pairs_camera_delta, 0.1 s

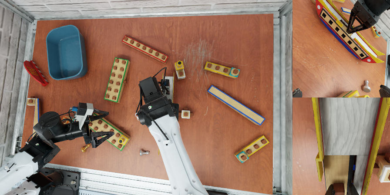R 73 59 627, 20 10 98, 98 4 -20, 19. L -144 97 610, 94 -18 30, 34 64 -69, 93. Camera 696, -17 -10 -98

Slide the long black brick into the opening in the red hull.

R: position x=-2 y=+0 z=-1 rotation rx=-0.1 ry=-1.0 rz=+0.1 grip=+10 | L: rotation rx=+0.0 ry=+0.0 rz=+0.0
